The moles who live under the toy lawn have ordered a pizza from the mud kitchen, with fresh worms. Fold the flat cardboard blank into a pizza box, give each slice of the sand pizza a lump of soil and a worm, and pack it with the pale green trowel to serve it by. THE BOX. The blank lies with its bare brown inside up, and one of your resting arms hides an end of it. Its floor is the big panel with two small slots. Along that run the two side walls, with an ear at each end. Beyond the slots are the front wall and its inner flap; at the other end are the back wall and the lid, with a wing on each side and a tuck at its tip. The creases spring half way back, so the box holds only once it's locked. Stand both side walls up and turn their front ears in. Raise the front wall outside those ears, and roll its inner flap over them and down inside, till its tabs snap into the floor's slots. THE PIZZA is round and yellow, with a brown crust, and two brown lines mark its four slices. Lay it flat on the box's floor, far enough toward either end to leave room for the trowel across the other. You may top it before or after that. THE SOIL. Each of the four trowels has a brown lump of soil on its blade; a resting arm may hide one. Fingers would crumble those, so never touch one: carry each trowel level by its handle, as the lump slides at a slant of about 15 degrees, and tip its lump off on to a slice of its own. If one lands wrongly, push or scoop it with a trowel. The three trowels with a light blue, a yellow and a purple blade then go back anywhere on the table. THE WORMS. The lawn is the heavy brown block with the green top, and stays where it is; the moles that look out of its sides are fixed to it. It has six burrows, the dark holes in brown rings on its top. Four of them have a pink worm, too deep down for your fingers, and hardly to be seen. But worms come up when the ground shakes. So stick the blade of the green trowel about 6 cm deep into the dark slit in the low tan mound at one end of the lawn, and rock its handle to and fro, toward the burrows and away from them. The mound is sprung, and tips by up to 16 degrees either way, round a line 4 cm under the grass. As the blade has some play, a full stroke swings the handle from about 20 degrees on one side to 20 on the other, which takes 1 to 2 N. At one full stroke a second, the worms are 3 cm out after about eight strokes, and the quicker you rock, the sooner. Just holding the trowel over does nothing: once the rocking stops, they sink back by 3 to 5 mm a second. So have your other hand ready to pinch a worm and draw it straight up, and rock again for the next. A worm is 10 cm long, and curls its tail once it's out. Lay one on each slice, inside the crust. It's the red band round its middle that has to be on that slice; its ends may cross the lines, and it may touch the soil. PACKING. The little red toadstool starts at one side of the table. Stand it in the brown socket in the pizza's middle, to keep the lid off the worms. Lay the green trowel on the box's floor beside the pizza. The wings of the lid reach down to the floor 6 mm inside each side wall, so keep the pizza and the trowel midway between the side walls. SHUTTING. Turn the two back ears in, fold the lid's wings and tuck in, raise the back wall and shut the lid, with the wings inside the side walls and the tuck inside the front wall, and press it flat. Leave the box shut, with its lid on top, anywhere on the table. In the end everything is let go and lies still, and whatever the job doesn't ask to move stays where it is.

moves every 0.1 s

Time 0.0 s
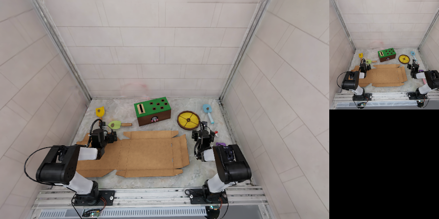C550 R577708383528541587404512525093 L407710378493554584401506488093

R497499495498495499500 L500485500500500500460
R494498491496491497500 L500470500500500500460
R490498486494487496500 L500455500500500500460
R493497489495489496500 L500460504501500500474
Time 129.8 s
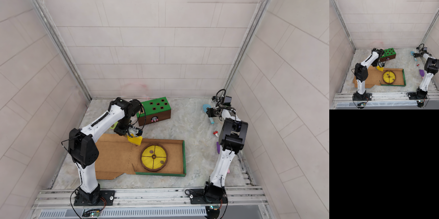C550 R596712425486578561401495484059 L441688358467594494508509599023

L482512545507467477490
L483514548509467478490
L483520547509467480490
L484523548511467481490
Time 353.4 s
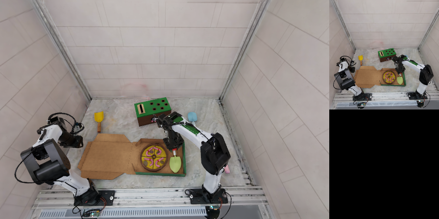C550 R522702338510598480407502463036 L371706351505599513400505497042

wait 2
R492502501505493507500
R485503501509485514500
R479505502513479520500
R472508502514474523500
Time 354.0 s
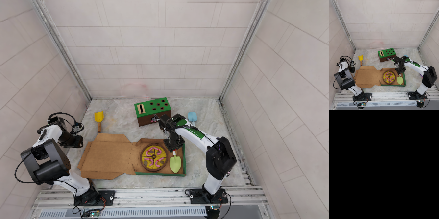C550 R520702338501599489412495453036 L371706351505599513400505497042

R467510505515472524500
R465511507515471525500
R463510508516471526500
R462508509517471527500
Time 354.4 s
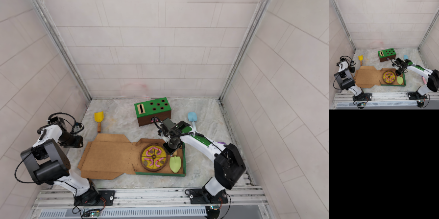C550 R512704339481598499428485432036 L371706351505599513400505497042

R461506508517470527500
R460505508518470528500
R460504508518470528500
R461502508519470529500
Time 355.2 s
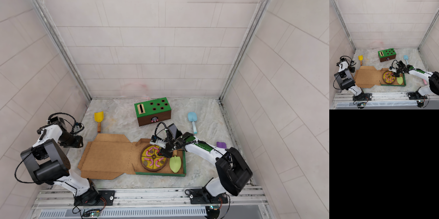C550 R492706340438579502479486403036 L371706351505599513400505497042

R469503504516475525500
R474508503513479521500
R481511502510485515500
R486513502507489511500
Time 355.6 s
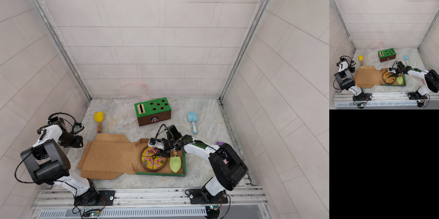C550 R485708340427568498497494400036 L371706351505599513400505497042

R490516501505493508500
R493519501503495506500
R495516500502496505500
R496510500502497505500
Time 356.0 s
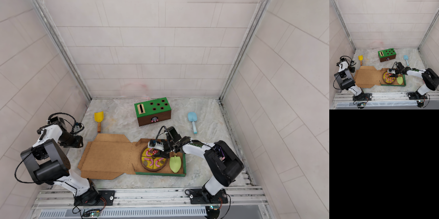C550 R484711340425566497500496400036 L371706351505599513400505497042

R496506500502497505500
R497505499501497504500
R497505498501497503500
R498506498500497503500
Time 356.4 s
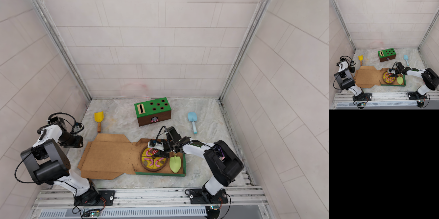C550 R483711341424565498501497400036 L371706351505599513400505497042

R498506498500497503500
R498506498500497503500
R498506498500498503500
R498506498500498503500
R498506498500498503500
R498506498500498503500
R498506498500498503500
R497510496500497504500
R496513495499495505500
R497513495499495505500
R497511496499496504500
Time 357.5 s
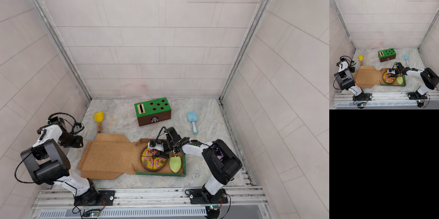C550 R483713340424564496502497400036 L371706351505599513400505497042

R499504498501498503500
R499499500501499501500
hold
hold
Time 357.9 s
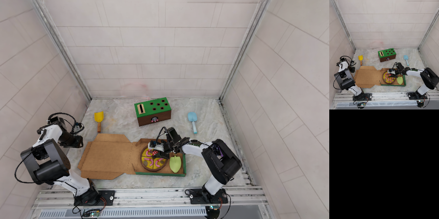C550 R483713340424565495502496400036 L371706351505599513400505497042

R498498501
R498498502502499502500
R497498502502499502500
R497498502502499502500
R497497502502499502500
R497497502502499502500
R497497502502499502500
R497498502502499502500
R498498502502499502500
R498498502502499502500
R497498502502499502500
R494497503502499502500
R491497504502499502500
R489498505502500502500
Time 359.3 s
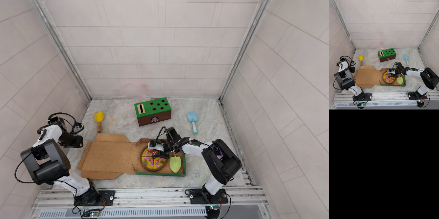C550 R483712340424565496502496400036 L371706351505599513400505497042

R489500506
R491503503
R493505502
R496507501
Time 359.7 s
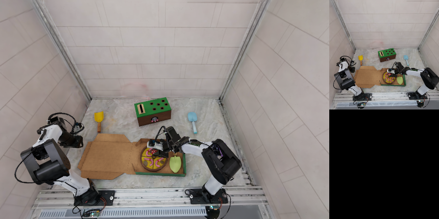C550 R481711341423564497502497400036 L371706351505599513400505497042

R498508500
R498508500
R498508499
R499509499
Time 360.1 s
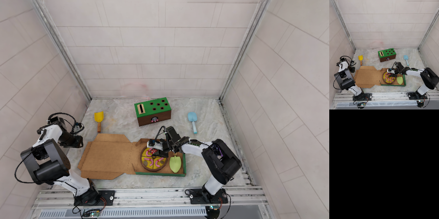C550 R481711342423564497502498400036 L371706351505599513400505497042

R499509499
R499509498
R499509498
R499509498
R499509498
R499509498
R500509498
R500507497
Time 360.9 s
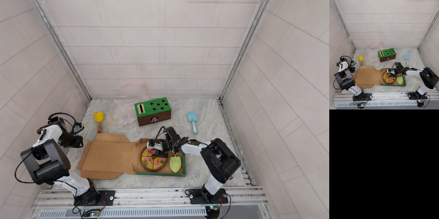C550 R481713342423564497502498400036 L371706351505599513400505497042

R499504498
R499501499
R499502498
R500502498
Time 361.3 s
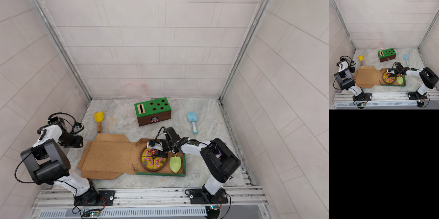C550 R481713342423564497502498400036 L371706351505599513400505497042

R500502498
R500502498
R500502498
R500502498
R500502498
R500502498
R500502498
R499503496
R497503495
R497502496
R498501499
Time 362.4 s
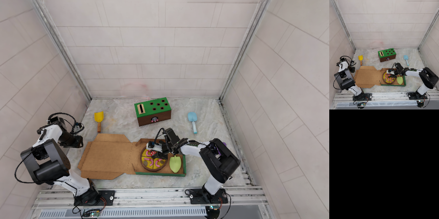C550 R480714340423564496503497400036 L371706351505599513400505497042

hold
R501500502
hold
hold
R501500502
R501499502
R501500502
R501500502
R501500502
hold
R501500502
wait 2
R501499502
R501499503
R501500502
R501501502
R501501502
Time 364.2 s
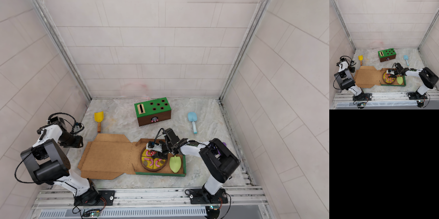C550 R480714340423564496502497400036 L371706351505599513400505497042

R500502501
R500503501
R500504501
R500506500503499501500
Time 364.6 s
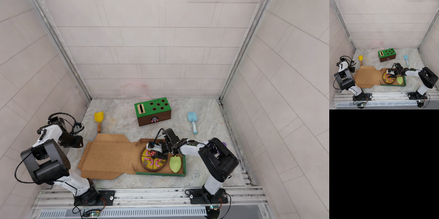C550 R480715340423564496502497400036 L371706351505599513400505497042

R500506499506499501500
R500506499510499501500
R500507498513499501500
R499503498511499501500
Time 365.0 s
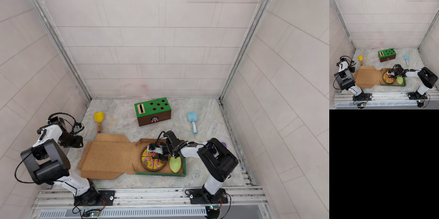C550 R481718340423563501502504400036 L371706351505599513400505497042

R498499499508499500500
R498496501505500500500
R499496500504500500500
R499496500503500500500
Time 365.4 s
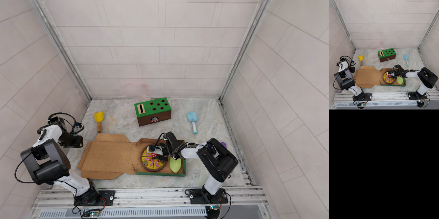C550 R481718340423563503502507400036 L371706351505599513400505497042

R499496500503500500500
R499496500
R499496500
R499496500
R499496500
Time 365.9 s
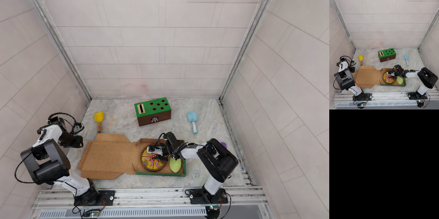C550 R481718340423563504502508400036 L371706351505599513400505497042

R499496501
R499496500
R499497500
R499496500
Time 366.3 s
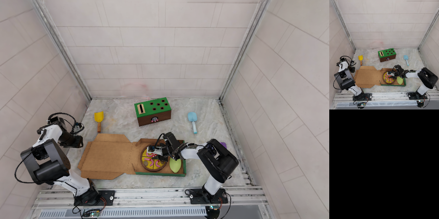C550 R481718340423564505501509400036 L371706351505599513400505497042

R499496500
R499496500
R499496500501499501514 L497506500500501499460
R499497500501499501513 L494512500500501499460
R499493500501499501508 L494518501500501499480
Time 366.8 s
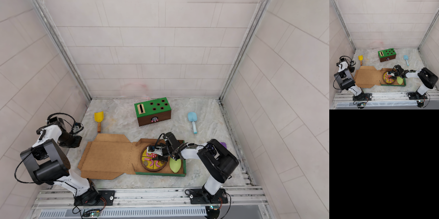C550 R481718340423564505501509400048 L370707351504599513400504497000

R499490500 L497523501
R499481499 L501526500
R500474499 L501525501
R501465499 L501524502
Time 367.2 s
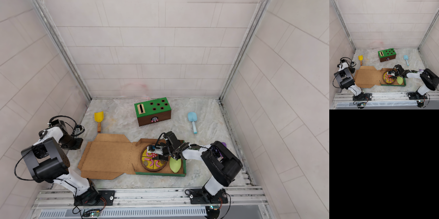C550 R481713340423563506501511401048 L370713350505599512400505497000

R501459501 L500525503500501498500
R504458498497499499500 L501525503
R506460494495499497500 L501525502
R507471477488500489500 L501519501
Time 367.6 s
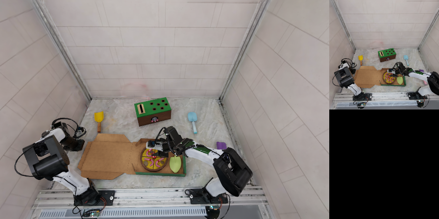C550 R481700340423563506502512401048 L370718351505599512400506497000

R506480461483501481500 L501512502
R507487448480503473500 L501508502
R509492442479506468500 L501507501
R515493441483509464500 L502507500
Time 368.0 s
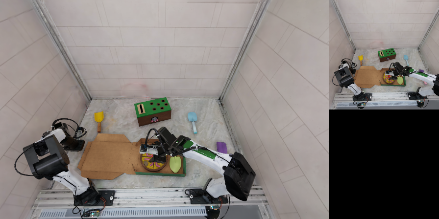C550 R479694325437578496505499400048 L369719351505599513400505497000

R518493442487511461500 L503507499
R520494442494512460500 L503507499
R521495444499513459500 L503507499
R523497445507514460500 L503507499
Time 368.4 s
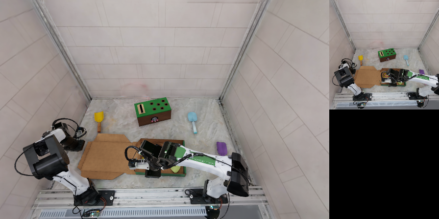C550 R480690304465594495502495400048 L369719351505599513400505497000

R524494448513514461500 L503507499
R524491451521513466500 L503507499
R523488454526512470500 L502505499
R523492476521511478500 L501502499
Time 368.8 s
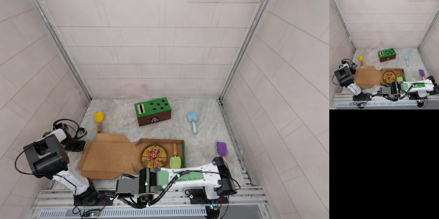C550 R482686282491599512502513401048 L370721351506599512400507498000

R522496498515511485500
R520499515509510490500
R514498515506508493500
R509498510504505495500
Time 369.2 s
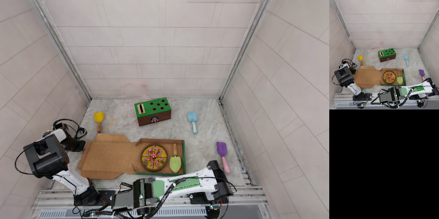C550 R486686282499598521497521402048 L370721351506599512400507498000

R507499508503504495500
R506499507502503496500
R506499506502503496500
R505499506502503496500
R505499506502503496500
R505499506502503496500
R505499506502502496500
R505499505501502496500
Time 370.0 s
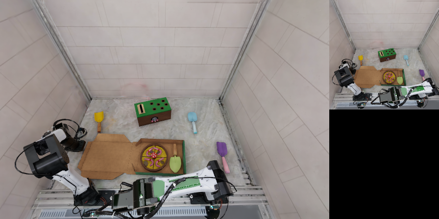C550 R486685283499598522496522403048 L370721351507599512400507498000

R505499505501502496500
R505499505501502496500
R505499505501502496500
R505499505501502496500
R504500505501502496500
R503500503501501497500
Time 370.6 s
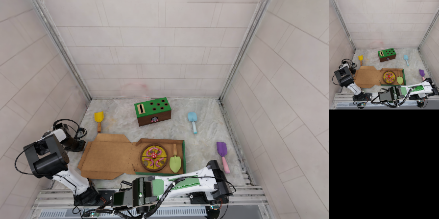C550 R487685284502597522495522403048 L370721351507599512400507498000

R502501502
hold
hold
hold
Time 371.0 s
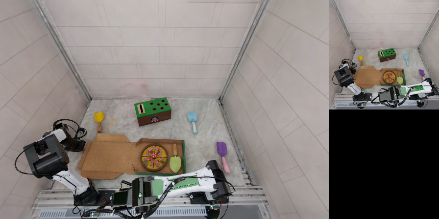C550 R488685284503597523495523403048 L370721351507599512400507498000

R500500501501501500540 L506500500500500496500
R500500500501501500540 L512500500500500492500
R499500500501501500526 L518500499499500488500
R499501500500500500506 L521500498498500486500
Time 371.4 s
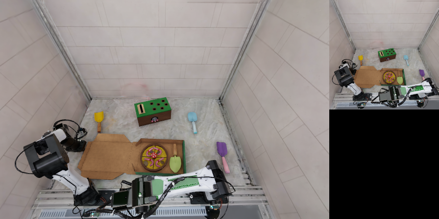C550 R488685285503597523495523403091 L373722351513598513401513498000

L522497499499499485500
L522492500499499485500
L526488500499500484500
L527484499499500483500
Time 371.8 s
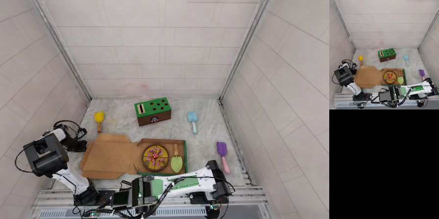C550 R488685285503597523495523403092 L377721351522597513403523498000

L527481499499500483500
L528479498499500482500
L528477498499500482500
L528476497499500482500
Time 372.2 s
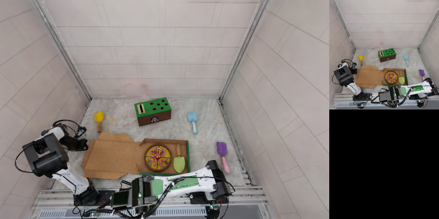C550 R488685285503597523495523403092 L381716351534593513406534498000

L529471497500499481500
L529467496500499481500
L530462496500499480500
L530458497501499481500
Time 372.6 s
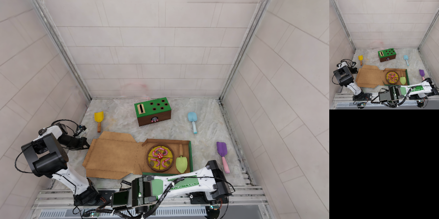C550 R488685285503597523495523403092 L386710351546588514412547497000

L530456497502499481500
L531454496502499481500
L533452495502498480500
L535450495503498480500
